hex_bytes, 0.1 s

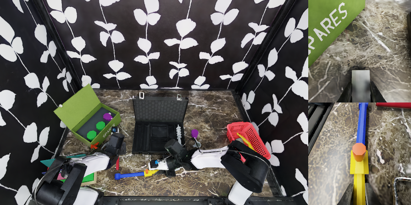R 21 874 267, -70 70 -12, -18 -1 98, 16. L -196 873 411, -7 76 65, 99 1 10, 26. Camera 893, 1 77 64, 100 -1 0

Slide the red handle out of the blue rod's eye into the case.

800800800800800800FFF8767F979E8197ED802FFF
